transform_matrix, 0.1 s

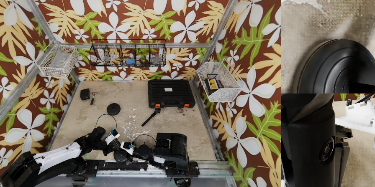R 95 68 83, 26 94 -21, 96 -27 -1, 34. L 106 102 34, 0 -71 -70, -70 -50 51, 0. Camera -101 -70 889, 62 2 -79, 1 -100 -2
right matrix: 0.064 0.964 0.260 0.095 0.196 -0.267 0.944 0.068 0.979 -0.009 -0.206 0.083; gripper: 0.034
left matrix: 0.713 -0.701 -0.004 0.106 -0.494 -0.499 -0.712 0.102 0.497 0.510 -0.702 0.034; gripper: 0.000

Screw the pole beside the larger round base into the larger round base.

right matrix: 0.000 1.000 0.023 0.090 0.145 -0.023 0.989 0.068 0.989 0.004 -0.145 0.100
left matrix: 0.745 -0.667 -0.034 0.092 -0.523 -0.551 -0.650 0.120 0.415 0.502 -0.759 0.014
